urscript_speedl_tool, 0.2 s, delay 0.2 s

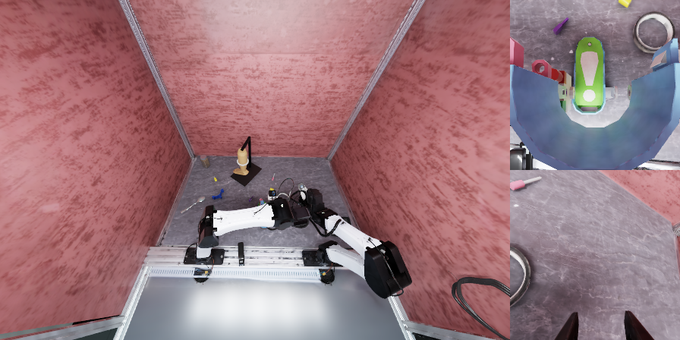R 312 750 444, 7 54 84, 85 -47 23, 36. L 87 663 273, -6 88 48, 99 1 10, 14. Camera 873, 1 77 64, 100 -1 0

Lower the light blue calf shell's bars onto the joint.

speedl(in_tool([0.000, 0.000, 0.000, 0.00, 0.00, 0.00]), a=5) # right
rq_move(156) # right
speedl(in_tool([-0.014, -0.014, 0.020, 0.00, 0.00, 0.00]), a=5) # left
rq_move(255) # left
